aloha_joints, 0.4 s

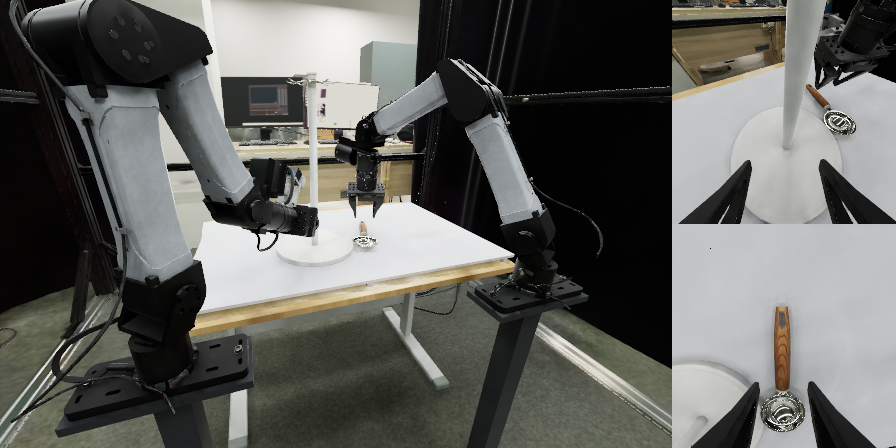R joints 27 121 94 -54 10 46, 404 -135 67, 22 -8 -97, -34 -94 0, 51. L joints -39 89 23 41 -2 -2, 310 70 97, 73 -54 -42, -59 -81 2, 71. Camera -326 180 341, 89 -27 -36, -30 -96 0
[-0.673, 1.562, 0.404, 0.722, -0.033, -0.040, 0.76, 0.473, 2.104, 1.636, -0.938, 0.173, 0.797, 0.54]

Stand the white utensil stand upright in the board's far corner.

[-0.681, 1.614, 0.396, 0.843, -0.047, -0.029, 0.75, 0.479, 2.119, 1.654, -0.944, 0.193, 0.805, 0.54]
